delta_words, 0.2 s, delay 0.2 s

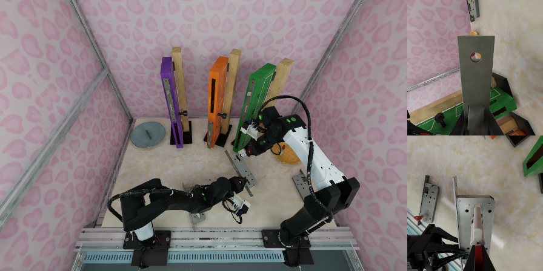R 201 638 416, -41 90 11, 79 29 54, 6. L 180 735 325, 80 30 52, -41 91 9, 20. Camera 883, 0 78 63, 100 0 0

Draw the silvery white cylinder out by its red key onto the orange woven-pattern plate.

R right 119 up 11 away 23 tipaway 15 ccw 11 tipright 11 close 6 L tipaway 0 close 20
